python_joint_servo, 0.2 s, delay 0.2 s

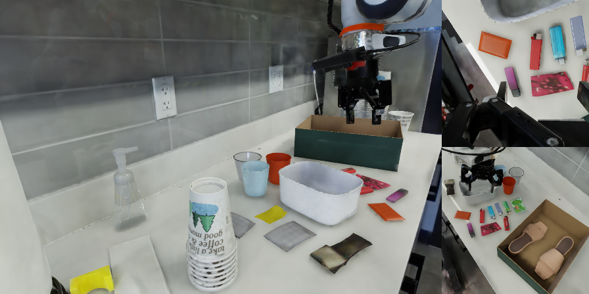R joints 56 -28 -75 -136 -28 113 109, 393 -163 193, -18 7 -98, 92 -33 -19, 76. Camera 84 534 373, 75 -58 -32, -62 -79 -4
arm.servo_j([0.982, -0.488, -1.317, -2.375, -0.497, 1.979, 1.909])
arm.gripper.move(0.076)

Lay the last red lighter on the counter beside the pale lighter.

arm.servo_j([0.685, -0.637, -1.051, -2.565, -0.651, 2.112, 2.010])
arm.gripper.move(0.084)
